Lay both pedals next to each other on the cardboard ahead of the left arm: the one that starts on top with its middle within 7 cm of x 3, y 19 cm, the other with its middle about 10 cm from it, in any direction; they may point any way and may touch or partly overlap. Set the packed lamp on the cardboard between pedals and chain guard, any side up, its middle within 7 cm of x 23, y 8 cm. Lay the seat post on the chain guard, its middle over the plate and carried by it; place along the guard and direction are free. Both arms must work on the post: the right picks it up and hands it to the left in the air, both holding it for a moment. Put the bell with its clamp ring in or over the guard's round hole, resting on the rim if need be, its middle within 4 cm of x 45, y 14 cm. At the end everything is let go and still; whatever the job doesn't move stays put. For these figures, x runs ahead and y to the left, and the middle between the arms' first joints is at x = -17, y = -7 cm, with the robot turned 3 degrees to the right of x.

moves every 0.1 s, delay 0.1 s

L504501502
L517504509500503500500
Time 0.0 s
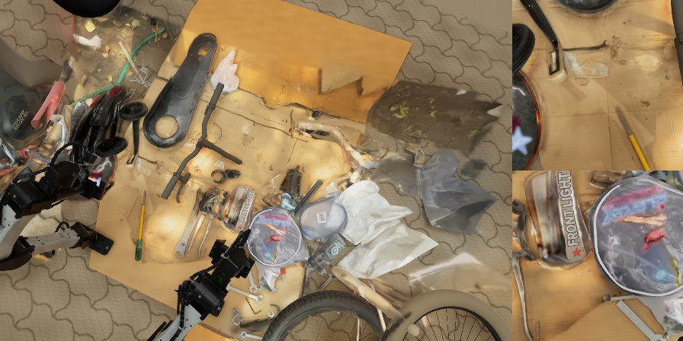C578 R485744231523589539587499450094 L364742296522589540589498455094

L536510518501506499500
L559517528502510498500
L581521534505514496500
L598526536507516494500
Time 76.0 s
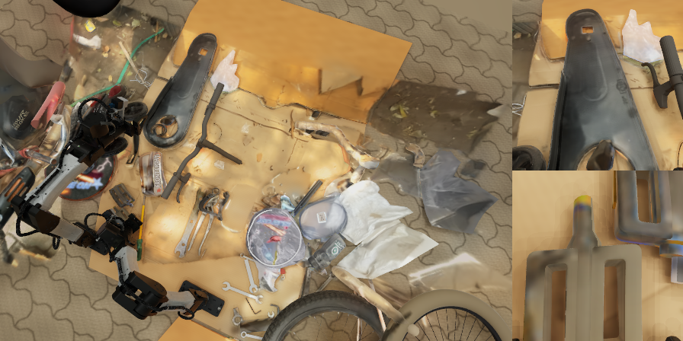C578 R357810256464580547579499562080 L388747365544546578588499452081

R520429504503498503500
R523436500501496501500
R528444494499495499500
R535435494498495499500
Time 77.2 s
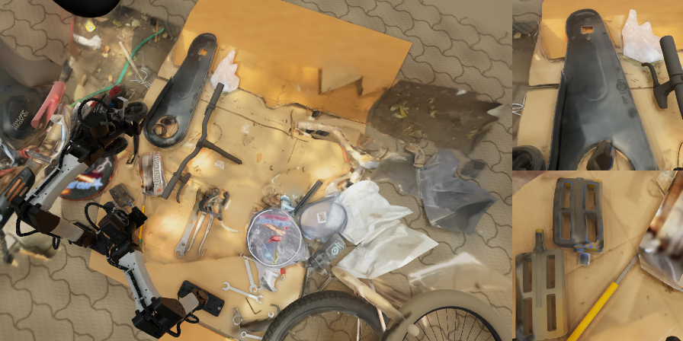C578 R373779261463580548579500561080 L388747365544546578588499452081

R497489496502498502500
R497493497
R498498499
hold
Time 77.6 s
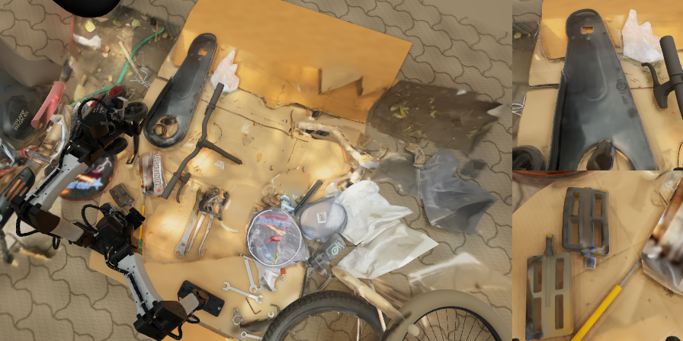C578 R372775260461578549578500563080 L388747365544546578588499452081

hold
hold
R500502501
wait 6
R502501504500502500500
R509502512500504500500
R520503525501507500500
R533505540501512499500
R549507556502517499500
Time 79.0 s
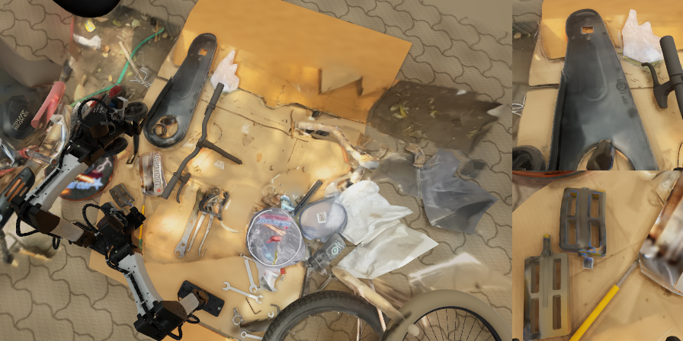C578 R375775262462578550580500561080 L388747365544546578588499452081

R561509566503519499500
R575513570503522498500
R589514572503524497500
R603514571504525497500
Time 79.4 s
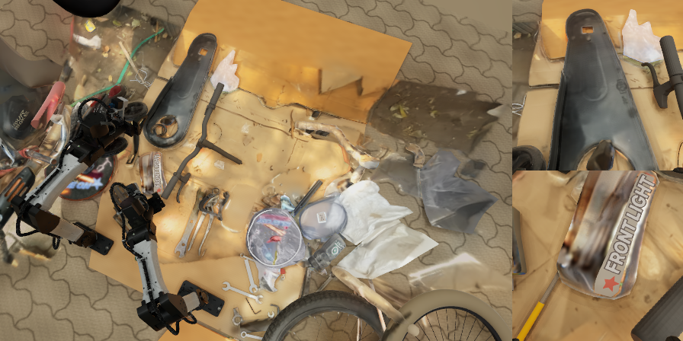C578 R395777281475577558591499541080 L388747365544546578588499452081

R619515566504527496500
R632517556504528496500
R643518545503529495500
R598514528503519496500
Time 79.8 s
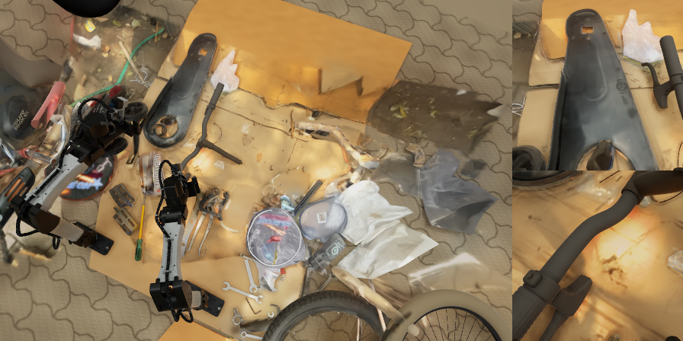C578 R434781300496576565599497510080 L388747365544546578588499452081

R602515519502519495500
R613517509502521495500
R642520501502526494500
R615520496501521496500
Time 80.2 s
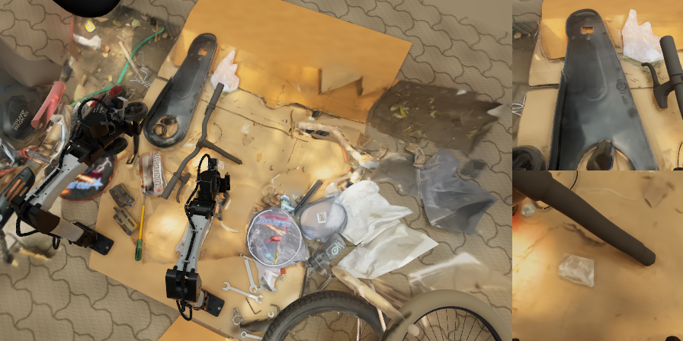C578 R468784305513574565599494486080 L388747365544546578588499452081

R611520485500520496500
R606519478500519495500
R620520468500522494500
R595519470500517496500
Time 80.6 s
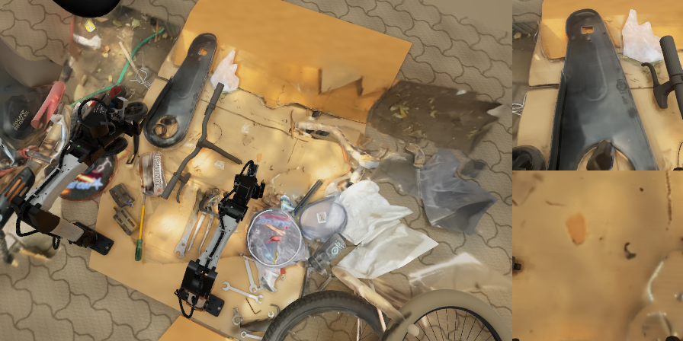C578 R505788299531573560592492462080 L388747365544546578588499452081

R590521463499517496500
R580519462499515496500
R582519459499515496500
R580520454498516496500
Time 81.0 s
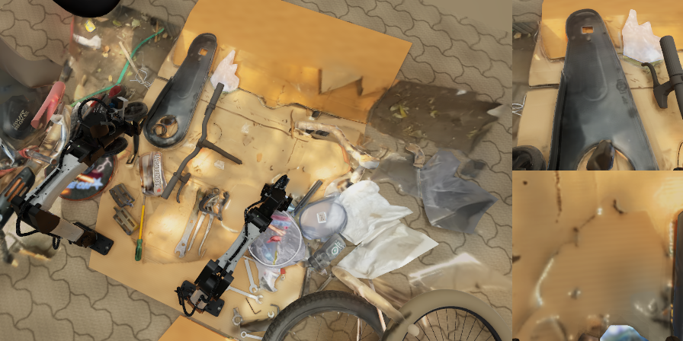C578 R533792287544572553583490445080 L388747365544546578588499452081

R566519458498513497500
R542516474498508497500
R522513489499504498500
R511511499
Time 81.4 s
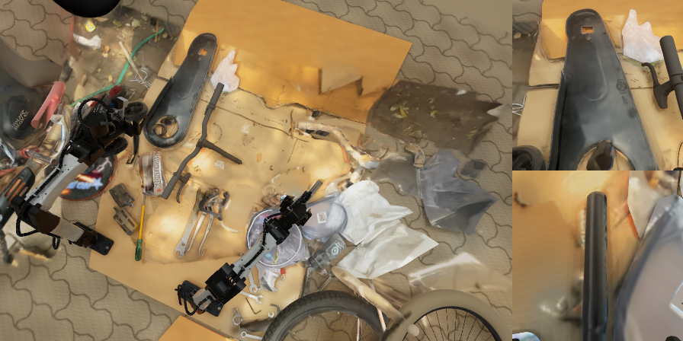C578 R551794274552572546574488434080 L388747365544546578588499452081

R509511500
R509512499
R508512499
R508512499
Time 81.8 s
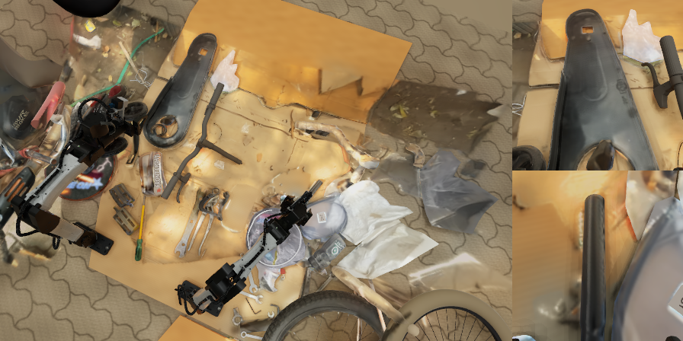C578 R552794274553571546574488434080 L388747365544546578588499452081

R507511498
R505507498
R504501499
R503497499
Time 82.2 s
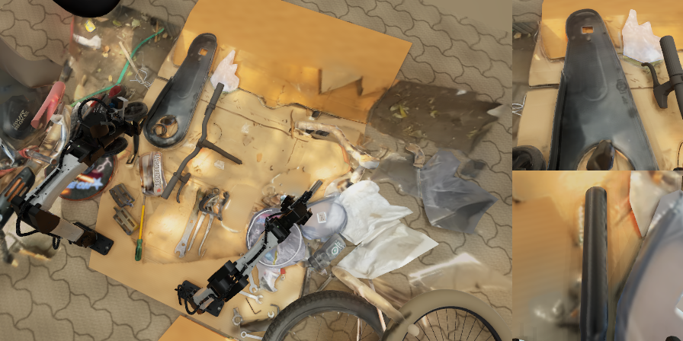C578 R553798274552572546574488434080 L388747365544546578588499452081

R503497499
hold
hold
hold
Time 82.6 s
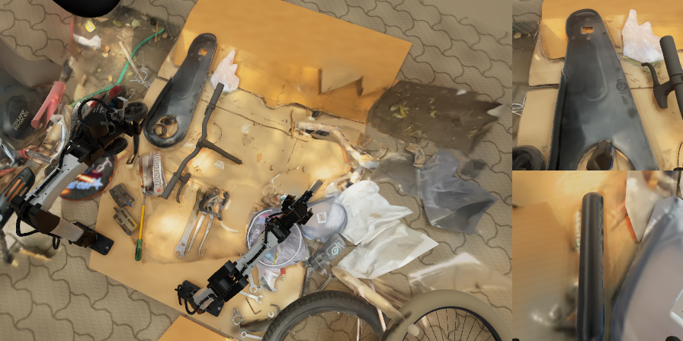C578 R553797275553571546574487434080 L388747365544546578588499452081

hold
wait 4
R509501509499500500463
R518502518499500500463
R524506525499501501480
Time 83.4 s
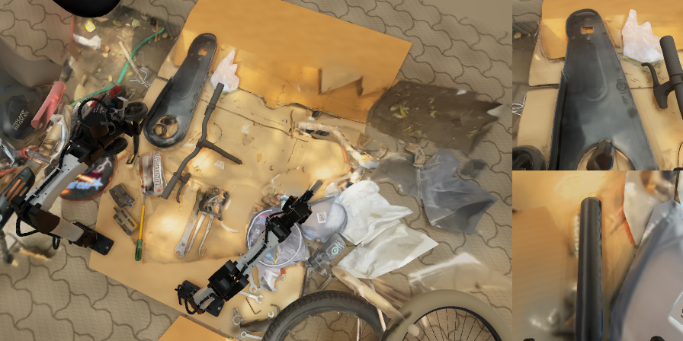C578 R556796277554570546574487434054 L388747365544546578588499452081

R521514523497501503500
R516528518496501505500
R512536514496501505500
R506544509496501506500
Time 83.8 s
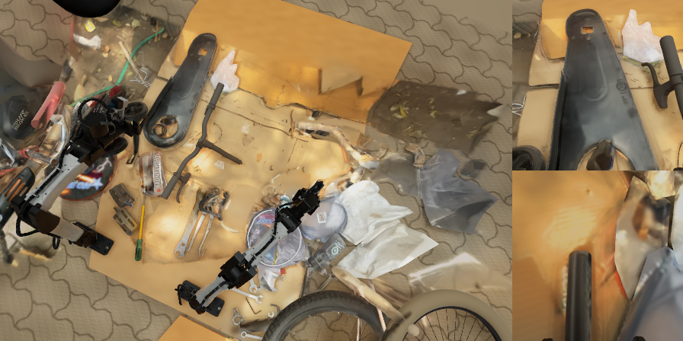C578 R567797286557567547573486433044 L388747365544546578588499452081

R504546506496501505500
R503543505497500505500
R504538506498500503500
R503529507
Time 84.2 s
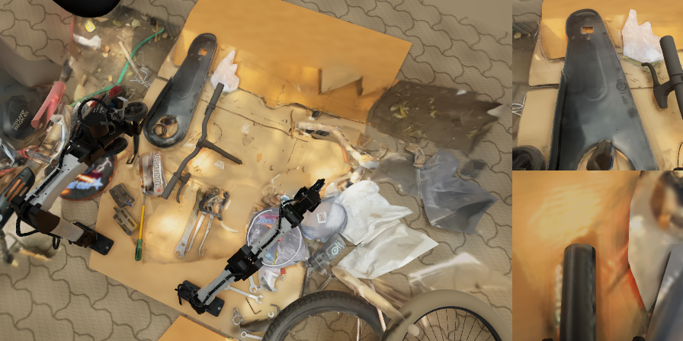C578 R569810288555570545573486433044 L388747365544546578588499452081

R502523506
R501513505
R500506504
R498503503
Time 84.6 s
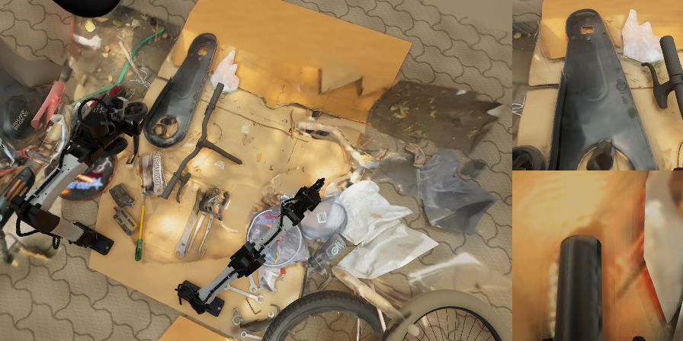C578 R571816289554571544573486433044 L388747365544546578588499452081

R497503502
R497504502
R498504501
R498504501
R499504500
R499504500500500501460
R499504501500500501460
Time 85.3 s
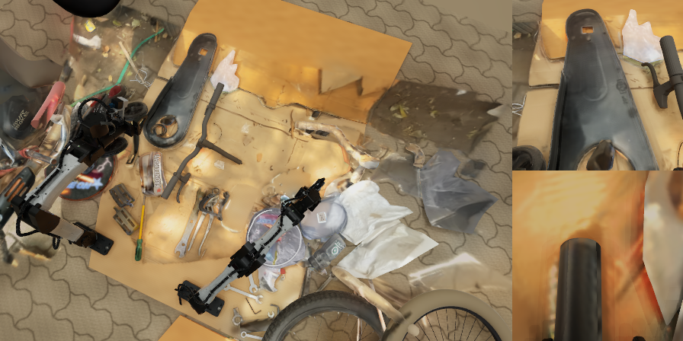C578 R571816289554571545573486433035 L388747365544546578588499452081

R499504500500501501474
R499503500500500501474
R499503500500500501474
R499489500
R498476500
R489461503501500500490
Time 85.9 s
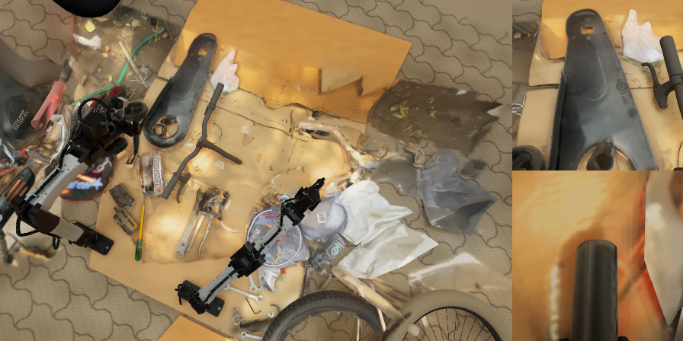C578 R571816289554571544573486433027 L388747365544546578588499452081

R480446506503500498490
R470431510505500495490
R472432510505500495490
R470418515508499492490
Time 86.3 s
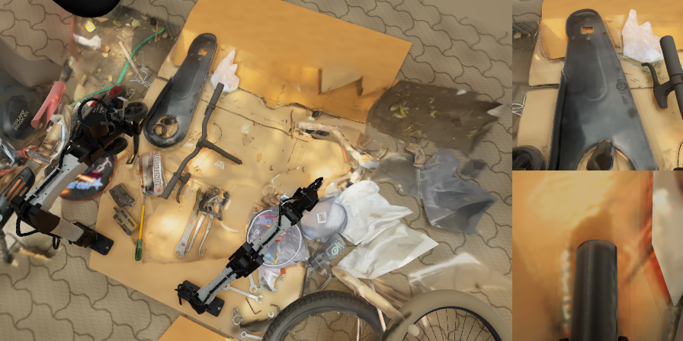C578 R566814289552574542573487433027 L388747365544546578588499452081

R482423512508500491490
R492430506508501491490
R502435504508502491490
R505442502508502492490
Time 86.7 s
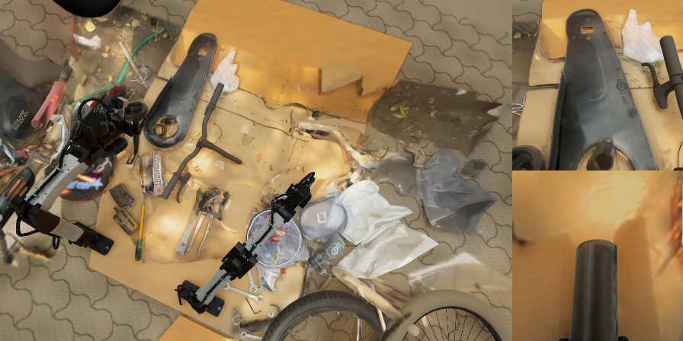C578 R559809292551574544574487435027 L388747365544546578588499452081

R504444502507502492490
R504444502507502492490
R504445502507501492490
R503449503507500493490
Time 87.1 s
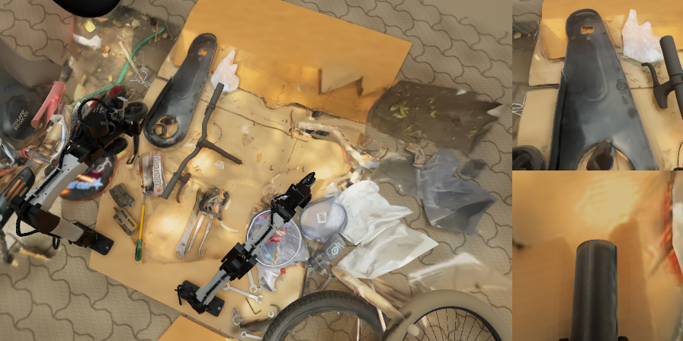C578 R559806292553573543573486433027 L388747365544546578588499452081

R502459503506500494490
R502474503504500496490
R501491502
R499504501
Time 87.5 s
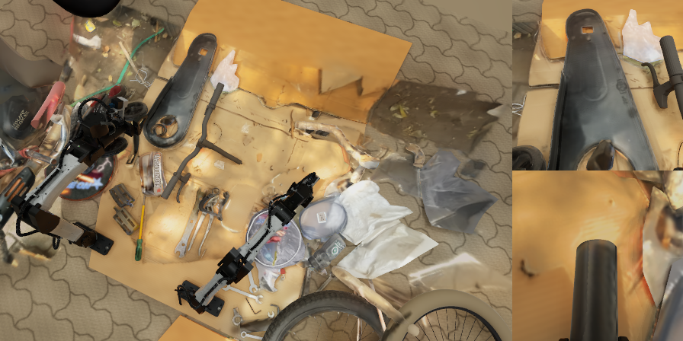C578 R560793293558566548572486432027 L388747365544546578588499452081

R499508501
R499508501
R499508501
R499508500
R499507501
R499507501
R499507501
R499507500
R499507500
R499507500
R499507500
R498506501
R495505505502501501490
R490503510504502502490
R485501517508503503490
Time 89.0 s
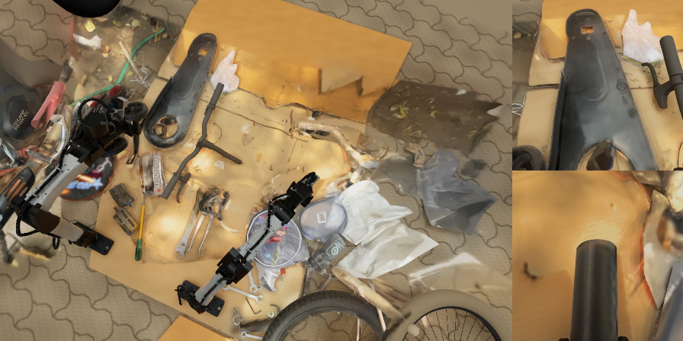C578 R560793293558566548572487432027 L388747365544546578588499452081

R479494524512503503490
R474488530516505503490
R469481533520506504490
R465470537524507505490
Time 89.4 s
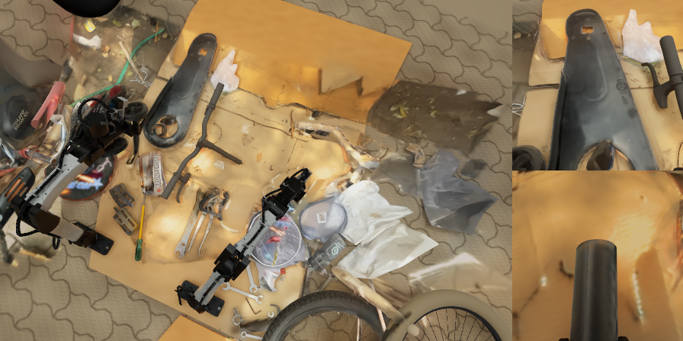C578 R551797301555566551571496429027 L388747365544546578588499452081

R460460539528508506490
R457448540532509507490
R452438539536509508490
R448429539539509509490
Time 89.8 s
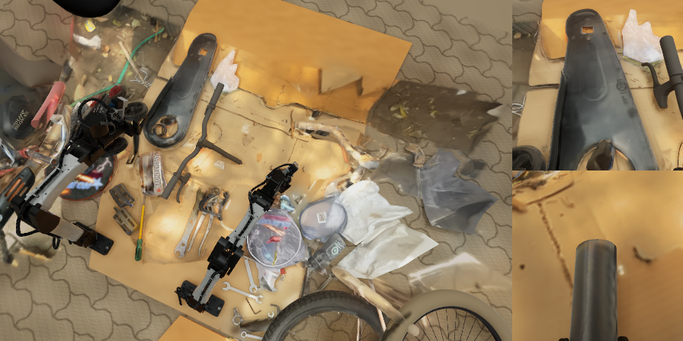C578 R535801313551563559566516426027 L388747365544546578588499452081

R445424537541509511490
R442423535543508514490
R438425531543507517490
R436427526543506520490
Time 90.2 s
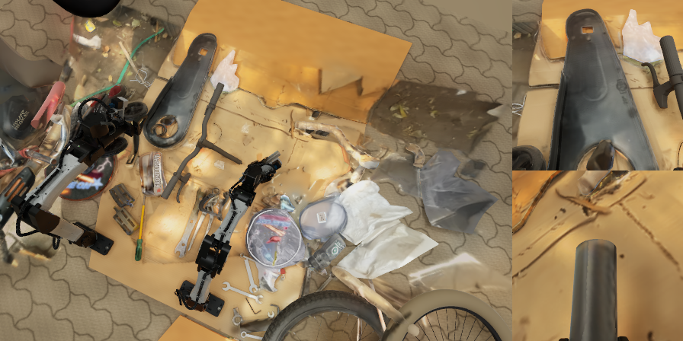C578 R513793325546551572557545431027 L388747365544546578588499452081

R435427521542505523490
R435426516542504525490
R436425510541502526490
R438424505540501527490
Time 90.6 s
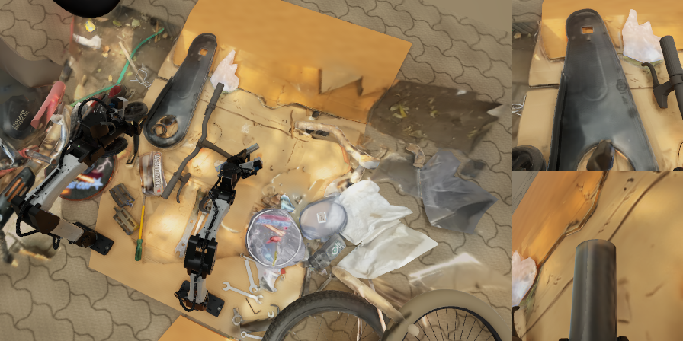C578 R489786333538539584540575447027 L388747365544546578588499452081

R440425501539500528490
R443427497537500528490
R447429493535499528490
R452432490532498527490
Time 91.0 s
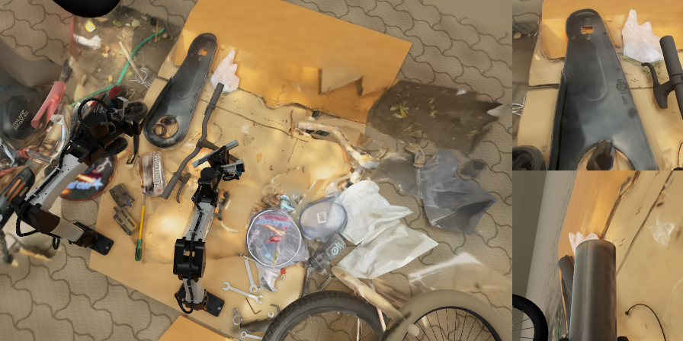C578 R467777334528526592516593468027 L388747365544546578588499452081

R458434488530497526490
R465437486528497524490
R471440486525498521490
R476443486522498518490
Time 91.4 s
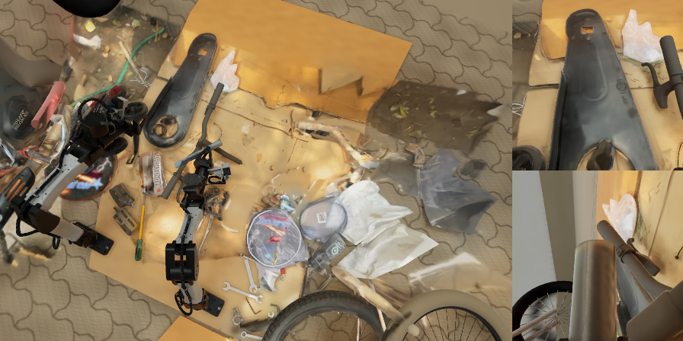C578 R451771332520515597493599486027 L388747365544546578588499452081

R483446487520499514490
R491450489517499510490
R499454491515500506490
R503457492512501503490
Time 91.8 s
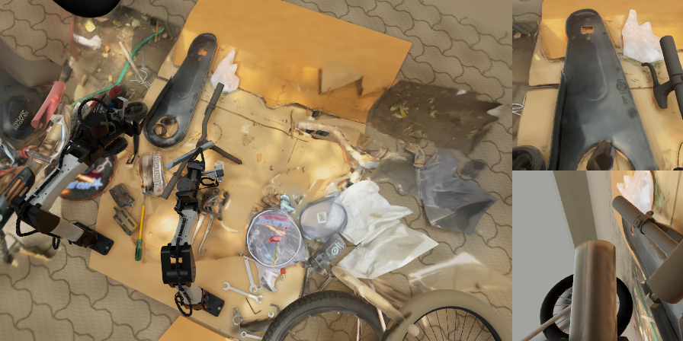C578 R445767330517509598480598494027 L388747365544546578588499452081

R503459492511501502490
R503460493510501501490
R503460493510501501490
R502463494510501500490
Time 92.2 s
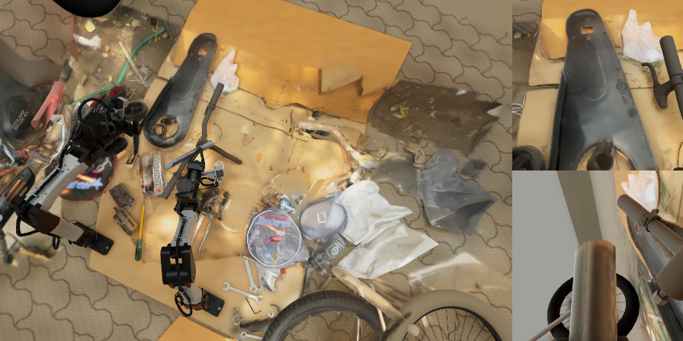C578 R445764330517507598478598497027 L388747365544546578588499452081

R502473496508500500490
R502489498503500500490
R501504500
R501511501497500500490
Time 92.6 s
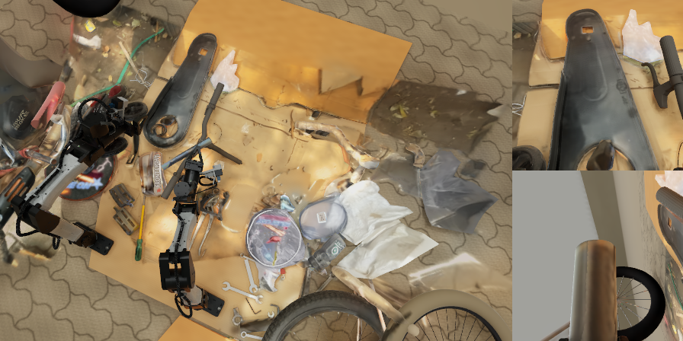C578 R445753328517497598478597507027 L388747365544546578588499452081

R501510501497500500490
R501509501
R501508501
R500508501
R500508501
R500507501
R500507501
R500506501
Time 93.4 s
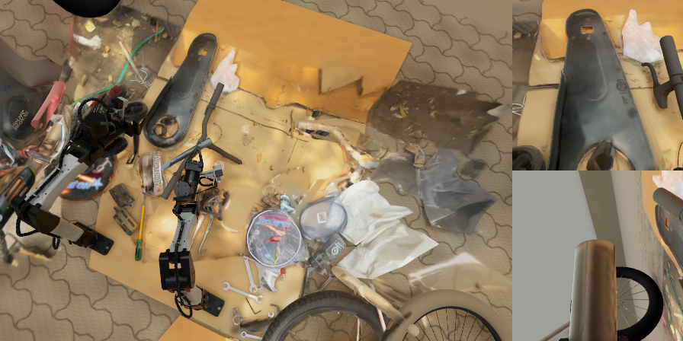C578 R445754328517498598478597506026 L388747365544546578588499452081

R499505501
R500504501
R500504501
R500503501
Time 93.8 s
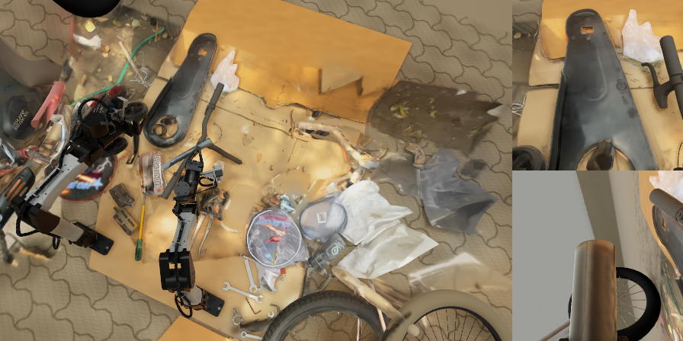C578 R445755328517499598478597505026 L388747365544546578588499452081

R499503501
R499503501
R500503501
R500503501
R500503501
R499503501
R500503501
R500503501
R500502501
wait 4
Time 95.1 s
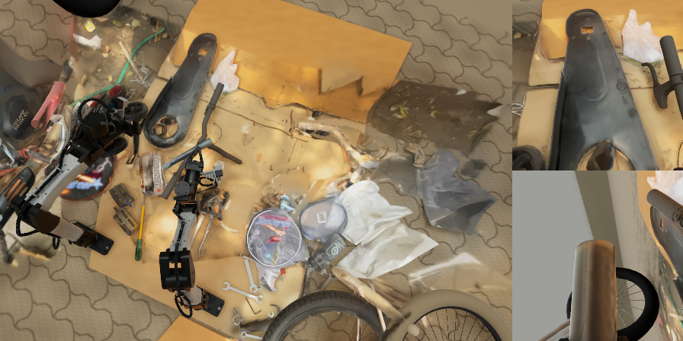C578 R445756328517499598478597505026 L388747365544546578588499452081

hold
L502500498499501499500
L506502494496503494500
L513504487492506487500
L520506477486509480500
L526507467480512473500
L530502457476514467500
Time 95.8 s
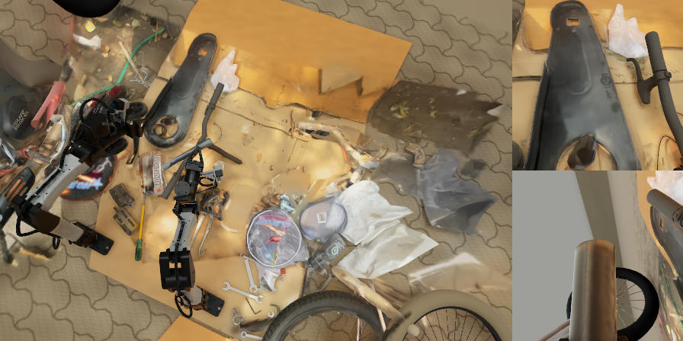C578 R445756328517499598478597505026 L391751362551548571585486449081

L531493448472516462500
L531484440468518460500
L530478435465519460500
L526476431461521462500
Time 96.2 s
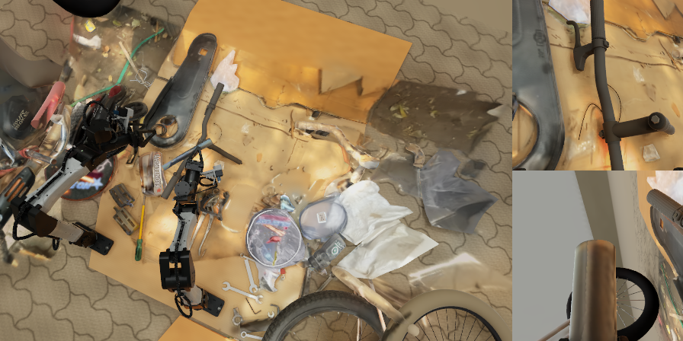C578 R445756328517499598478597505026 L399757348573548549568446451081

L521478429459522466500
L515478430459522471500
L510479433462521475500
L505478440467520480500
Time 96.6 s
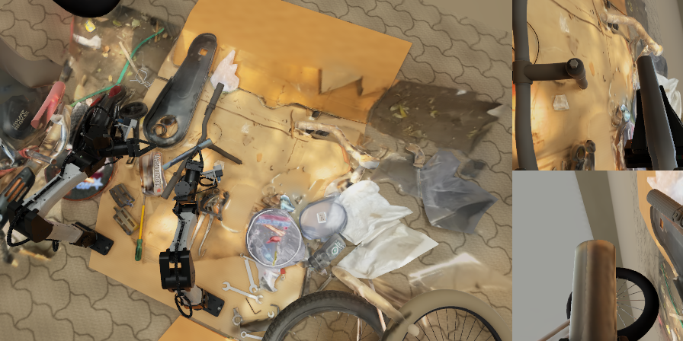C578 R445756328517499598478597505026 L406755329591536519540413472081

L501479450473517484500
L499480464482513489500
L498483475489509492500
L498486483495506495500
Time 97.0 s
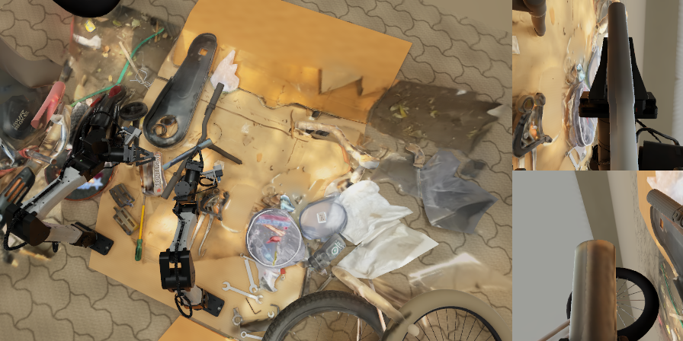C578 R445756328517499598478597505026 L407753317597526499526404493081

L498489487498505496500
L498490488499504497500
L498490490500503497500
L497491490500503497500
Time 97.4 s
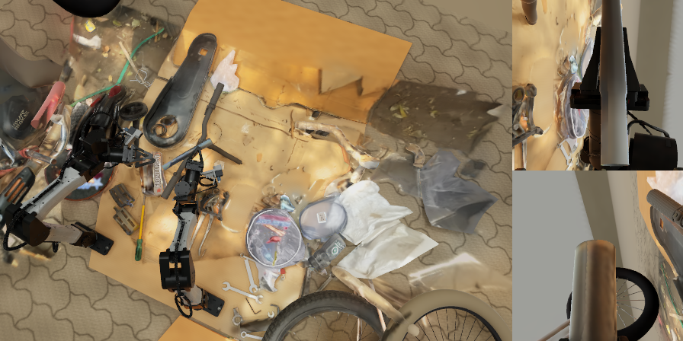C578 R445756328517499598478597505026 L407752315597524496524403496081

L498492492501502498500
L499494495
L500498498
hold
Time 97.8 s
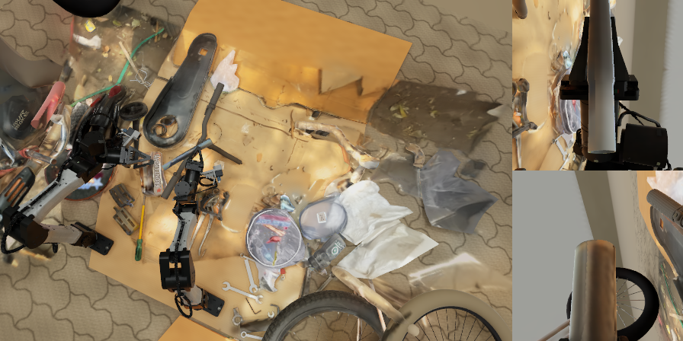C578 R445756328517499598478597505026 L407749313597522494522402495081

hold
L500502501
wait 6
L515504501500500500476
L530507502500500500476
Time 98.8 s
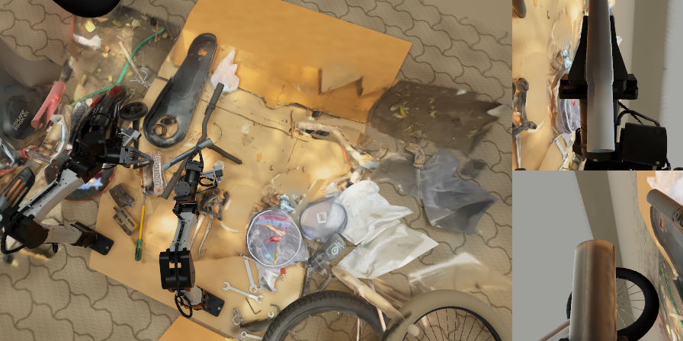C578 R445756328517499598478597505026 L407749313597522494521402495076

L539509504499499501487
L537511507
L533508512499497501500
L528503515501496500500
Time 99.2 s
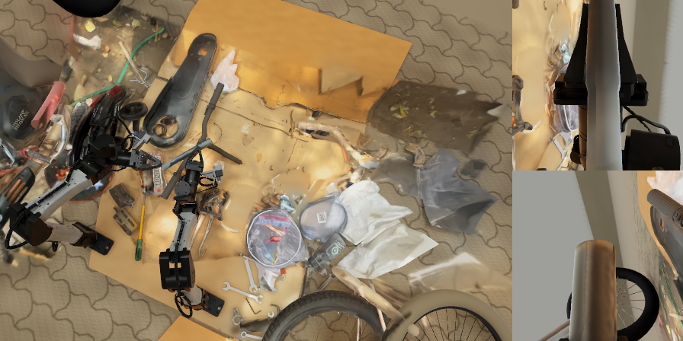C578 R445756328517499598478597505026 L416752310597522490522403496058

L527501514502496499500
L525502512501497500500
L522503511501497500500
L519502511501497500500
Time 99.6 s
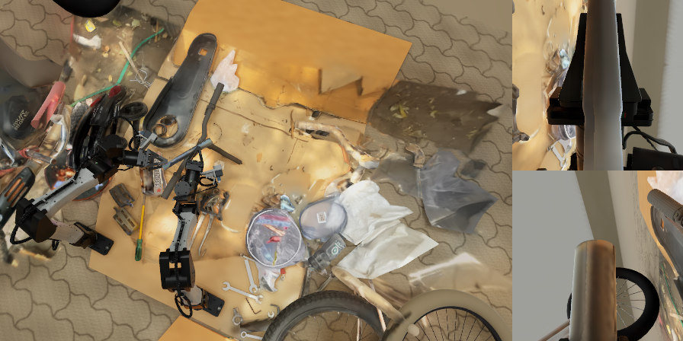C578 R445756328517499598478597505026 L422753311597522491522403495058

L518503510501497500500
L517503509501497500500
L518503509
L517503509
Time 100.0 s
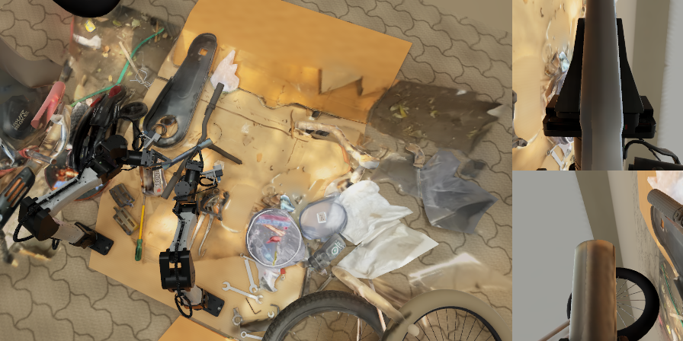C578 R445756328517499598478597505026 L425753311597522492522403495058

L515502509
L512502509
L510501509
L510501509
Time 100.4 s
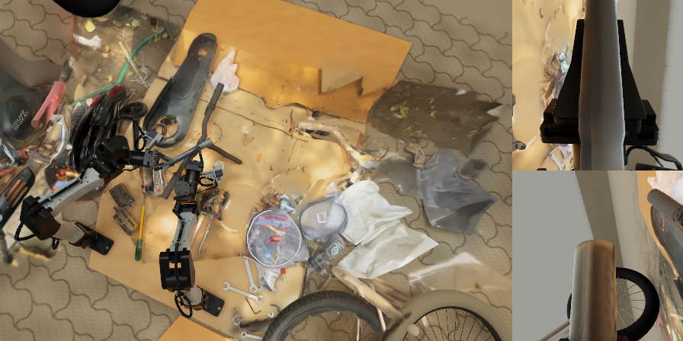C578 R445756328517499598478597505026 L426753311597522492522403495058

L510501509500498500460
L508502507500498500460
L504502504500499500461
L502501502500499500475
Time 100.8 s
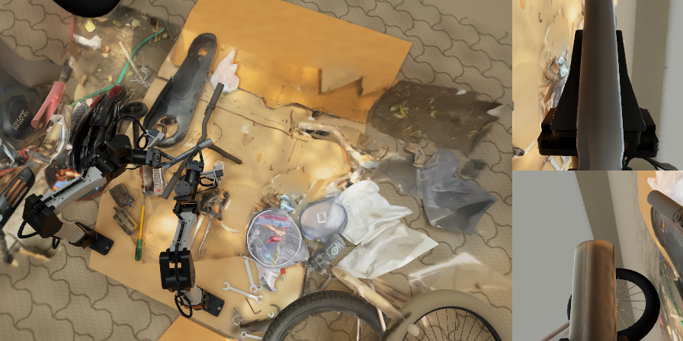C578 R445756328518499598478597505026 L428754313597522493522403495025

L501501502500499500476
L501501502500499500476
L501501502
hold
